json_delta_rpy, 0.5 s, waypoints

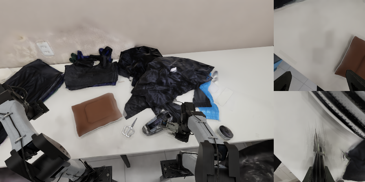R 155 -249 23, 1 5 -100, 89 -45 -1, 19. L 252 452 212, 24 21 -95, 66 -75 0, 89. Camera -82 -14 837, 57 -3 -82, -9 -100 -3

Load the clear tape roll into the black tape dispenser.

{"right": {"position": {"x": 0.2, "y": 0.6, "z": 0.3}, "rotation": {"roll": 0.4, "pitch": 0.0, "yaw": 0.0}, "grip": 1.00}, "left": {"position": {"x": 0.2, "y": 0.1, "z": 0.3}, "rotation": {"roll": 0.1, "pitch": -0.1, "yaw": -0.1}}}
